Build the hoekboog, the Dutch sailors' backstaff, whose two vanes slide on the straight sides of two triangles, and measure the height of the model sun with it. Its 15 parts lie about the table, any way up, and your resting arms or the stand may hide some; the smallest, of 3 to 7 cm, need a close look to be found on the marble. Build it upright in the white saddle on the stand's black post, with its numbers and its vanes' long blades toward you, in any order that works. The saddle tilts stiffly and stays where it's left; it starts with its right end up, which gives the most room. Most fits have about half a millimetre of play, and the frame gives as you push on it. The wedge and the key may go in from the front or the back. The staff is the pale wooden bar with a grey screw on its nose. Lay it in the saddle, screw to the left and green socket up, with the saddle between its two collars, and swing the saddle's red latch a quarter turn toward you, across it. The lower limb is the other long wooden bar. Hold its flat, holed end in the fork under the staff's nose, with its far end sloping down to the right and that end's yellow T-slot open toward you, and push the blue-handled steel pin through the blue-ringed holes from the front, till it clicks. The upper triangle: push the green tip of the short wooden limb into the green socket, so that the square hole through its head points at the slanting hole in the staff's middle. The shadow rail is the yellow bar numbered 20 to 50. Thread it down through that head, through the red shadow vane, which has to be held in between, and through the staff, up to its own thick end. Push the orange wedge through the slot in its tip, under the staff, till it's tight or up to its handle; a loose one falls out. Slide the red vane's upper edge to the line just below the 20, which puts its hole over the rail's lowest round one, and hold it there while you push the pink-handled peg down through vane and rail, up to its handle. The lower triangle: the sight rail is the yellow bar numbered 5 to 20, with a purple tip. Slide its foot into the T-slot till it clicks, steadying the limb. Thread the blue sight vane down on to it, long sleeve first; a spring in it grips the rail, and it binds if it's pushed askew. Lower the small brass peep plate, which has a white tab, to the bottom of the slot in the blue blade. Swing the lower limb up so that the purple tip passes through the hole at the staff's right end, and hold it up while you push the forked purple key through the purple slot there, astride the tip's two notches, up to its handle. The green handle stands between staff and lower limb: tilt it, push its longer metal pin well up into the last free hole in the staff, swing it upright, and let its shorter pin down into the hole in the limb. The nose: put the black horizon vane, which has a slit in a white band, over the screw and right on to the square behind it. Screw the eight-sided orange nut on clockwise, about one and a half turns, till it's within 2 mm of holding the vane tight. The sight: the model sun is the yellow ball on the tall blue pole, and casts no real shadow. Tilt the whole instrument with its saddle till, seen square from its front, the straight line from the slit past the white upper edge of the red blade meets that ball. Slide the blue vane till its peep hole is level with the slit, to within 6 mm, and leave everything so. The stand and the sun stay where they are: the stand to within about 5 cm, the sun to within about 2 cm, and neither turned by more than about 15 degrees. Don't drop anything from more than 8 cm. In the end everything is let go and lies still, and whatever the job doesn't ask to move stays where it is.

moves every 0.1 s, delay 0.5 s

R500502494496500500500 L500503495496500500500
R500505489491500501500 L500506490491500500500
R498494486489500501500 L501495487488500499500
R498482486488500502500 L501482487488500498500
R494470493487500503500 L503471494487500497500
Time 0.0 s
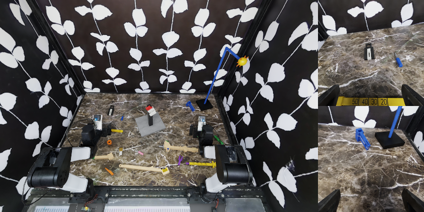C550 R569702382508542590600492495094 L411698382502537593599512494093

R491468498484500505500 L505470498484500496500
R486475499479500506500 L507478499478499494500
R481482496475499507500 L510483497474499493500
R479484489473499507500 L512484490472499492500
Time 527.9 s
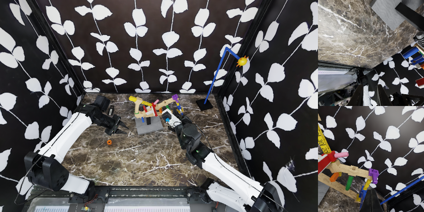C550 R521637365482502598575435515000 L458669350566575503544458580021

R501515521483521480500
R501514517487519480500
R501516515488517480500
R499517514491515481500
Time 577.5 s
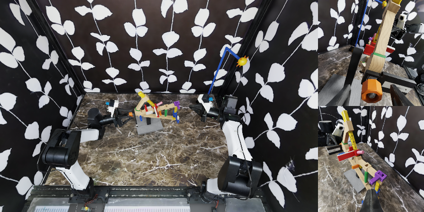C550 R543645376415519549547488587000 L461667377597497526523461411059

L500502496454501488500
L500502496453501488500
L500502496453501488500
L500502496453501488500
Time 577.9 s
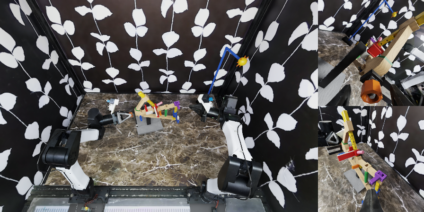C550 R543645376415519549547488587000 L461667377597497525515424436059

L500501496455501488500
L500501496457501488500
L500501496468501491500
L500501496478500494500
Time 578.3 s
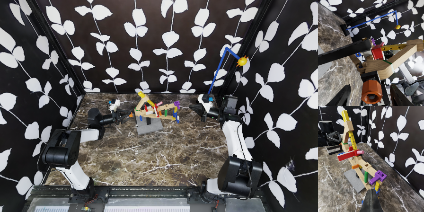C550 R543645376415519549547488587000 L461667377597497525504404473059

L500501496488500497500
L500501496493500498500
L500501496496500499500
L500501496
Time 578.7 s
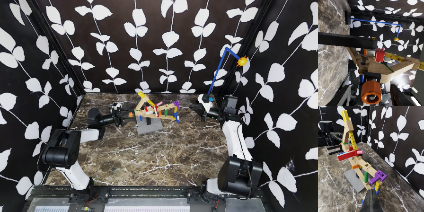C550 R543645376415519549547488587000 L461667377597498525494401514059

L500501497
L500499497
L500497498
L500497499
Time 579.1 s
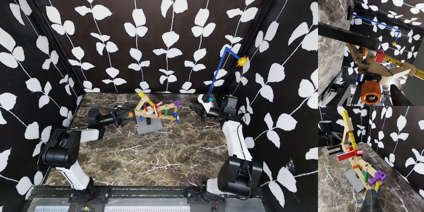C550 R543645376415519549547488587000 L461667377597497525490404527059

L500496499
L500496499
L500496499
L500498500
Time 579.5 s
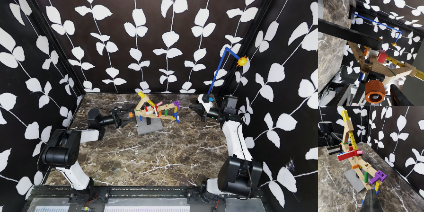C550 R543645376415519549547488587000 L461669376597498525490405530059

hold
hold
hold
L501502502500499500464
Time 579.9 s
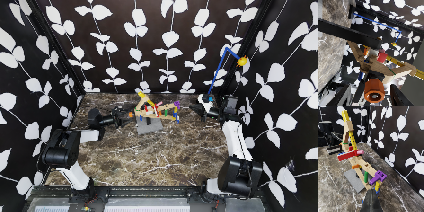C550 R543645376415519549547488587000 L461668376597498525490405530059

L501502503500499500464
L501502502500499500481
L501503501
L501503502501500501500
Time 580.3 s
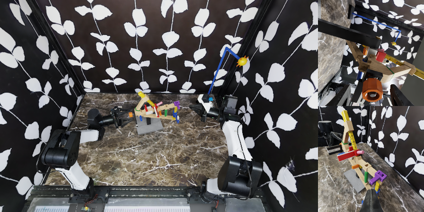C550 R543645376415519549547488587000 L461668376597497525490405529059

L501504502502500502500
L502504502511499504500
L502503502519499506500
L502503502527499509500
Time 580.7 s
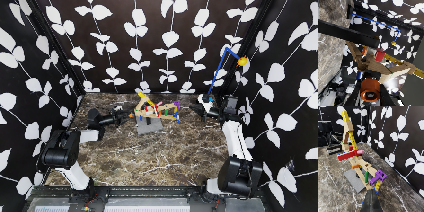C550 R543645376415519549547488587000 L461667376597497525490404527027

L501503502533499510500
L501503502535499511500
L502501502536499511500
L502501502536499511500
